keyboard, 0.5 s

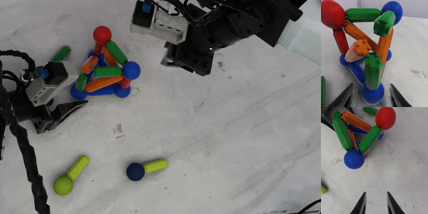R 184 592 348, -28 95 15, 18 -10 98, 30. L 35 704 307, 85 26 46, 48 -1 -88, 54. Camera 728, 25 89 37, 96 -27 0

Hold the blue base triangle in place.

R> a42 r5 s20 i2 q12 x1
